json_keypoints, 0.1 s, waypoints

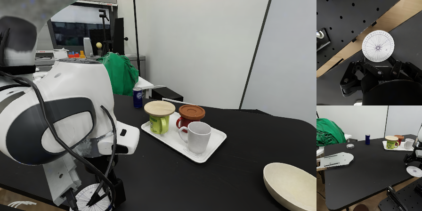R 270 -88 0, 1 -1 -100, 60 80 0, 88. Camera 33 -261 392, 89 17 -43, 20 -98 3
{"arm": {"points": [269.7, -86.7, 119.6, 237.8, -130.7, -0.3, 303.1, -44.4, -0.5]}}

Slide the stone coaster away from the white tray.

{"arm": {"points": [269.3, -85.1, 121.7, 237.0, -128.0, 1.6, 301.5, -41.6, 1.9]}}
